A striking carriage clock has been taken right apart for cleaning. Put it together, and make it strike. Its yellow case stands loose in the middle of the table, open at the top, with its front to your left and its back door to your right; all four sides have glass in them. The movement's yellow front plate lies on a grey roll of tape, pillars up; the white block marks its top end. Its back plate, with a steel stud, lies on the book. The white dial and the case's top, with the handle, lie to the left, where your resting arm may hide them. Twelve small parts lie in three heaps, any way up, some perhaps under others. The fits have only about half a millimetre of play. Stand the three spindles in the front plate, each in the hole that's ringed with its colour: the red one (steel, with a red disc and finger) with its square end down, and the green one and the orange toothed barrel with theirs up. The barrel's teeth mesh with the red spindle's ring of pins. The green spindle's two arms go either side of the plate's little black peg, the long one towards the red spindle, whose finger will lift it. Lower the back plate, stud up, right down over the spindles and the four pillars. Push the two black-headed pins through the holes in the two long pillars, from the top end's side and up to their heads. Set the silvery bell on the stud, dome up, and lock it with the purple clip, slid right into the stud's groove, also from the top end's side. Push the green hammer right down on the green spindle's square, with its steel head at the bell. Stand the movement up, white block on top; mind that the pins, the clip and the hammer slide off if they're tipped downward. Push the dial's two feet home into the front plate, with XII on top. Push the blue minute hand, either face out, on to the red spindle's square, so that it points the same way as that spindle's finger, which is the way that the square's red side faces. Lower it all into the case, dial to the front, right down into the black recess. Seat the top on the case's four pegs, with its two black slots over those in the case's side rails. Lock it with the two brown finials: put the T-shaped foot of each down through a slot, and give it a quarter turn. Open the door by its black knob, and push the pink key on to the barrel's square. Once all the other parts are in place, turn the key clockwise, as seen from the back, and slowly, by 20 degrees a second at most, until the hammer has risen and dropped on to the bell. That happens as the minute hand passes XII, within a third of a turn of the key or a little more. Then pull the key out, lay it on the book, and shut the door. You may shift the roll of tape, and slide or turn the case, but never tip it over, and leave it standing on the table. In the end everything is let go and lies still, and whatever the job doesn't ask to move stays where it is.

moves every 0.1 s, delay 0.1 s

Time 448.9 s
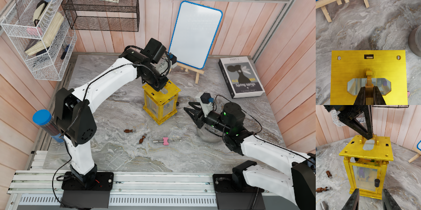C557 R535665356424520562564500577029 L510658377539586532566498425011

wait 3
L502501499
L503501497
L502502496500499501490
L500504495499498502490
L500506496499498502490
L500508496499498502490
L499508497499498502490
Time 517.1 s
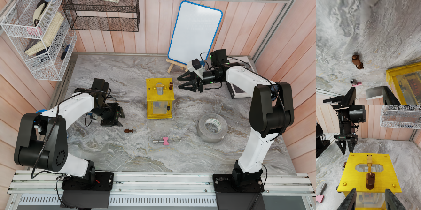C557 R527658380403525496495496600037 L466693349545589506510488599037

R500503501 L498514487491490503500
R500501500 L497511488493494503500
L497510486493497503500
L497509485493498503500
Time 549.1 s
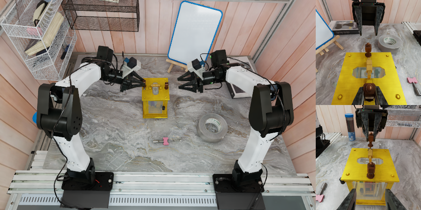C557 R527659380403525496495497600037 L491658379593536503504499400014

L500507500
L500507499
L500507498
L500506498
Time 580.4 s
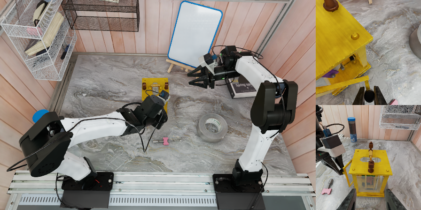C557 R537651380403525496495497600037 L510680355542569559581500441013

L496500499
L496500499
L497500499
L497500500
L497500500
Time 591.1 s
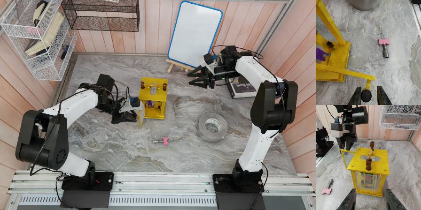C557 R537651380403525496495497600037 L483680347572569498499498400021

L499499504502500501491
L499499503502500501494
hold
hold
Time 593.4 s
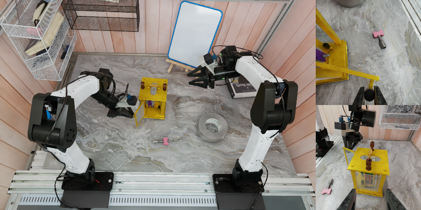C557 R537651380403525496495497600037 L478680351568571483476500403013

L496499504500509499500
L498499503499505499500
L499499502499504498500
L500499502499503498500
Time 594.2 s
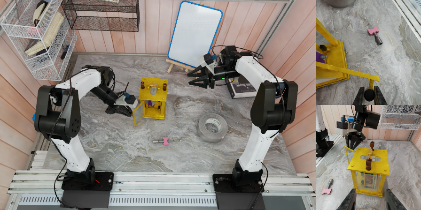C557 R537651380403525496495497600037 L477680352566571476466500406013

L503499499500500499514
L503499499
L502499499499500499496
L502500498499500499489
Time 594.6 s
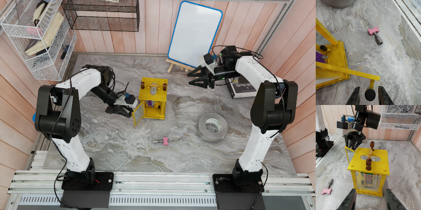C557 R537651380403525496495497600037 L477680352566571476465501406023

L502500498499499499494
L502501498
L502501499
L502501499
L501501499499499500514
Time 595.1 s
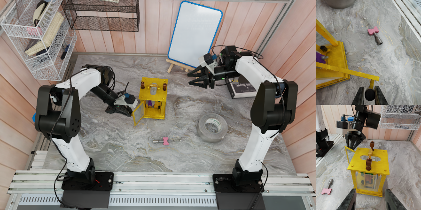C557 R537651380403525496495497600037 L477680352566571476465501406015

L501501499499499500514
L500501498499499501508
L499501497
L499500497
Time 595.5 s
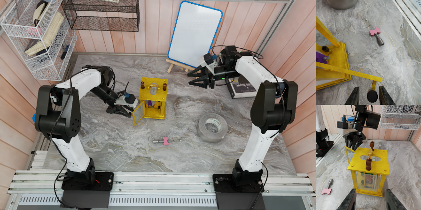C557 R537651380403525496495497600037 L477680352567570477466501406027

L499499498
L499499498
L499499498
L499500498
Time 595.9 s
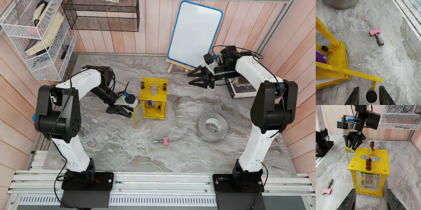C557 R537651380403525496495497600037 L477680352567570477466501406027

L499500498
L499501498
L499501498
hold
hold
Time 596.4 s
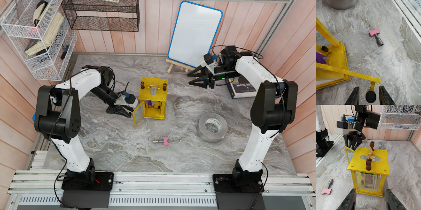C557 R537651380403525496495497600037 L477680352567570477466501406027

hold
hold
hold
hold
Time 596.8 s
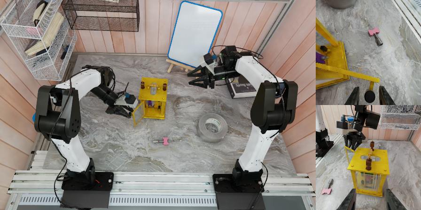C557 R537651380403525496495497600037 L477680352566571476466500406027

R497499496495501497500 L497498502
R494498493490503495500 L494496503
R487493483476509488500 L489489505
R482487474465514482500 L485484508
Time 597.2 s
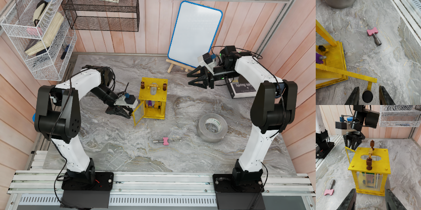C557 R536652380404527495496505600037 L477679351566571475466499406027

R479477470457523480500 L480480510
R481473471453532479500 L479481508
R486476475448541482500 L485489504
R489477481447548486500 L491496501
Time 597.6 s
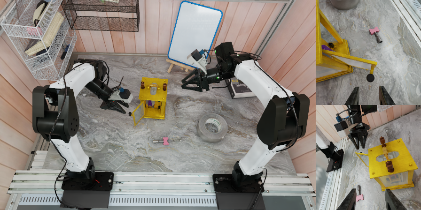C557 R528646368409542497517543589037 L472673354566571478467502406027

R492476486446555493500 L496502500
R494472487447560499500 L496503502
R498466490450562507500 L497503504
R501460493453564514500 L497503504
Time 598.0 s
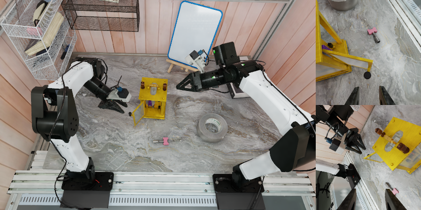C557 R525640359416553511552574543037 L471672353566571476466501406027

R504463499462555516500 L500498502498500501511
R505469504471545516500 L503492499498500502511
R504479510483531512500 L519476486493500515506
R503489512492519507500 L534463474488499528500
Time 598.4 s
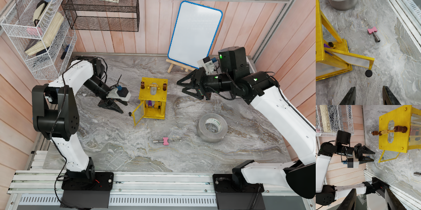C557 R525631354420551530551586489037 L471671354565572475465499406037

R501493512498511504500 L549471462490494539500
R501492509502507503500 L550486455494487544500
R500492508505505503500 L542519456501477543500
R499492507506503502500 L538542467510471539500
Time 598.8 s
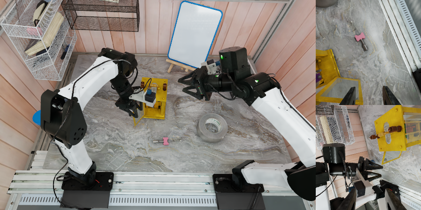C557 R525631356422552534546585476037 L489664341535588468463482409037

R499491505506502502500 L535564481518468529500
R500490503505501502500 L538573492524468520500
R500492501504500501500 L533568508525472509500
R501495500 L530559519523476501500
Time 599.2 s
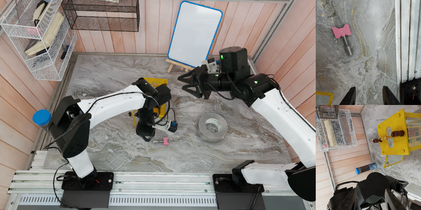C557 R525629357422549539544587479037 L498686325504599483488484402037

L524541524517482496500
L518527523512488495500
L516511518509492494500
L512505513507495495500
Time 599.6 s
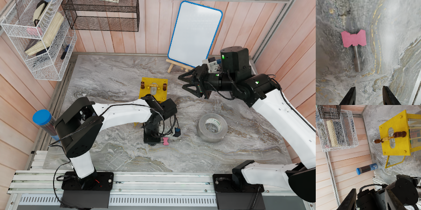C557 R525629357422549539544587479037 L502696328505600494500494400037

L509504508505497496500
L506504506504497497500
L505504505504498498500
L505503504503498498500
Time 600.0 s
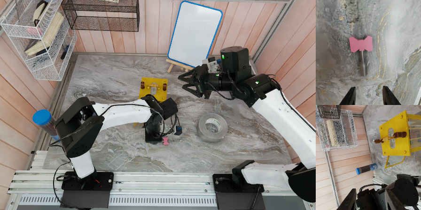C557 R525629357422549539544587480037 L503697330507600496502496400037

L504502504503498498500
L503501503
L502501501
L502499501
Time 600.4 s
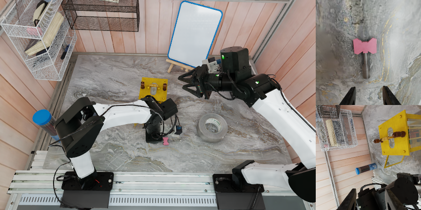C557 R525629357422549539545587480037 L504698331508600499504498400037

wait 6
L501501500
L501504501
L501512502
L501520502
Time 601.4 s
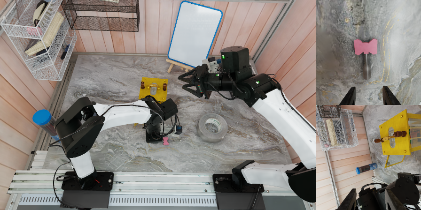C557 R525628357422549538544587480037 L504698331509600499504499400037

L501525502
L501527502
L502522501
L503518500500501500500
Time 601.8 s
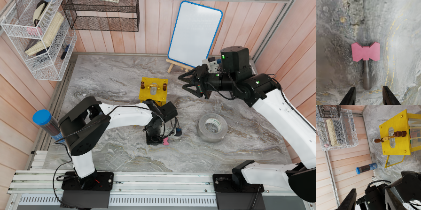C557 R525628357422549538544587480037 L504704331508600499504499400037

L503513500
L502511500
L500509500
L499508499
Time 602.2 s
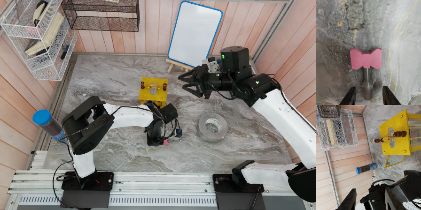C557 R525628357422549538544587480037 L505706332509600500504499400037

L498507499
L497507498
L497506498499501502478
L498503499499501501478
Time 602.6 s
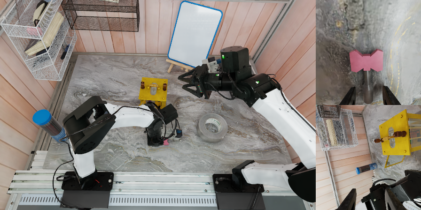C557 R525628357422549538544587480037 L505708331509600499504499400032

L500501500500501500487
hold
hold
hold
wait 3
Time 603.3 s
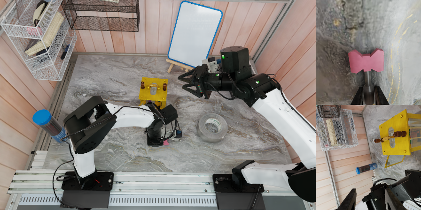C557 R525628357422549538544587480037 L505708331508600499503499400016

hold
hold
L500500500500500500484
L500500500500500500484
L500500500500499500487
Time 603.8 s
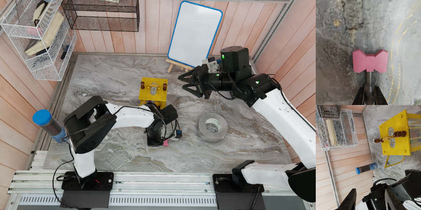C557 R525628357422549538544587480037 L505708331508600499503499400014

L500500500499499500487
L500500500499500500487
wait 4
R495503501500500501527 L500497500
R490505502500500501527 L501493499
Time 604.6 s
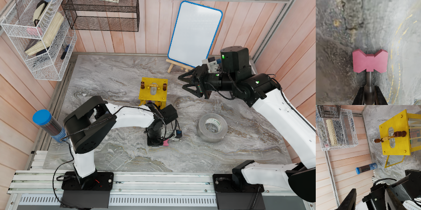C557 R525628357422549538544587480050 L505708331508600499503499400014

R487508504500500501514 L501483499
R485511505 L501473499
R490510505 L501451501
R495509504 L502431501
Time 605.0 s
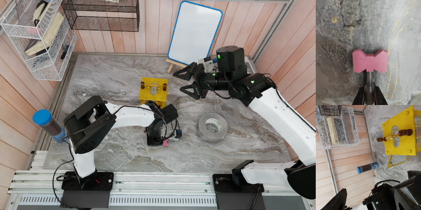C557 R521629358420548537543588481064 L504706331506600498503497400014

R499508503 L501414509508500489490
R500508502 L498407516513501482490
R500509501 L495412528525503470490
R500508501 L497417541536504461490
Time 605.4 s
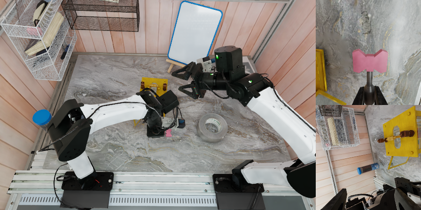C557 R521629359420547538543588481064 L506683334519598506502506400014

R500504500 L502432543540505461490
L510441543541506464490
L517445543541505467490
L517444543541504468490
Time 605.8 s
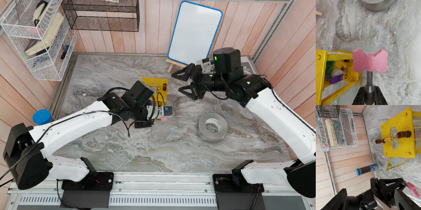C557 R521631359421548538544588480064 L502668344549581534507535407014

L515439542543503469490
L514432542546502469490
L513431539546501471490
L511431536546500472490
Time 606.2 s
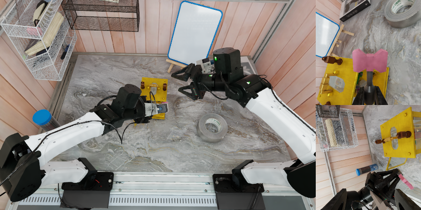C557 R521631359421548538544588480064 L504664354565554553515559421014

L508431532544499474490
L506434529542498476490
L503437524539497478490
L501438521538497479490
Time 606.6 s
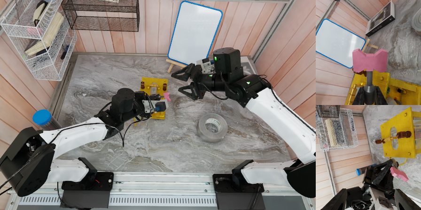C557 R521631359421548538544588480064 L507657364572521566528578445014

L498441517535496480490
L495444514533496481490
L494448508528497484490
L492452505524497486490
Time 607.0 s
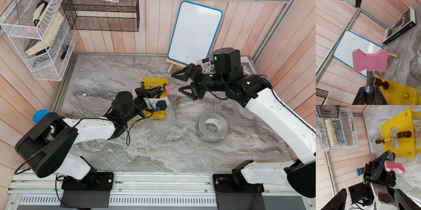C557 R521631359421548538544588480064 L509653369572501569536585461014

L492456501519497488490
L493463498514498490490
L493470498511498492490
L493474498509498493490
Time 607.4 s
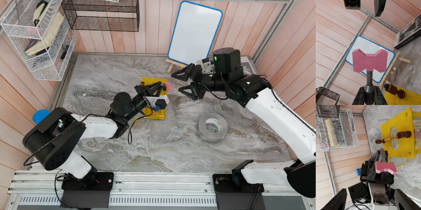C557 R521631359421548538544588480064 L509648370571489569542586471014

L493477498507498494490
L494481499506498495490
L494485499504499496490
L496488499503499497490
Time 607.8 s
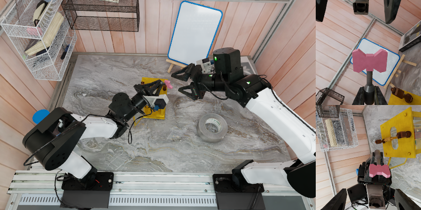C557 R521631359421548538544588480064 L508644370570483569545586476014

L497492499
L499495499
hold
hold
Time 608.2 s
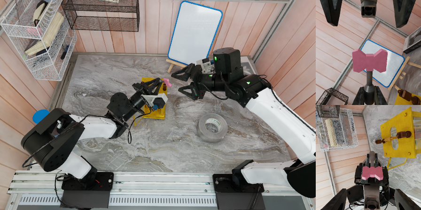C557 R521631359421548538544588480064 L507641370570480569547586478014

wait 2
R498502501
R496504502
R489508505499500500500
R484512509
R481514514499501500500
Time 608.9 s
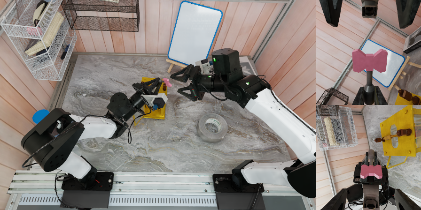C557 R519632358421548537544588480064 L507641370570480569547586478013

R481516517
R484513516
R486509514
R490506512
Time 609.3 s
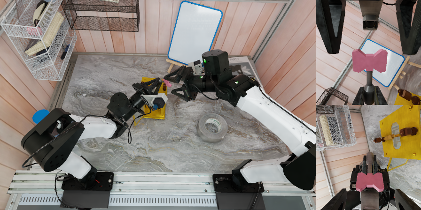C557 R514636360420549535544587479064 L507642370570480569547585477013

R493505511
R495505510
R496505509
R497506508
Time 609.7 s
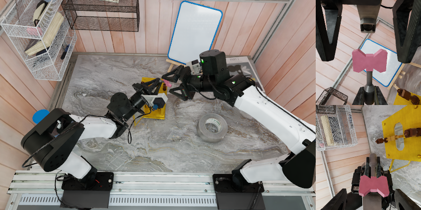C557 R513636361420548536544588480064 L507642370570481569547585477013

R497506508
R497506508499502499473
R498505507499502499473
R499502504499501500486
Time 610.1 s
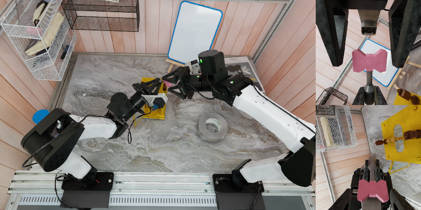C557 R512638362421550536544587478038 L507642370570481569547585477013

R500497502
R500497501
R500497501
R500497501
R500497501
R500497501
R500497501
R500497501
R500498501501500500463
